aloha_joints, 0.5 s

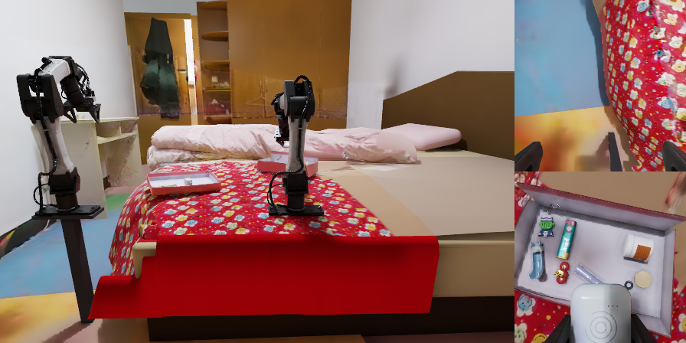R joints 3 84 70 -40 14 18, 386 -427 177, 59 -21 -78, -32 -95 1, 44. L joints 13 78 99 -84 6 12, 275 455 307, 47 0 -88, -2 -100 -1, 94. Camera -961 -251 404, 97 -2 -26, -2 -100 0
[0.219, 1.353, 1.732, -1.474, 0.098, 0.214, 1.00, 0.057, 1.470, 1.219, -0.692, 0.240, 0.309, 0.47]

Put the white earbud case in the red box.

[0.219, 1.353, 1.732, -1.474, 0.098, 0.214, 1.00, -0.019, 1.882, 1.499, -0.679, 0.248, 0.404, 0.40]
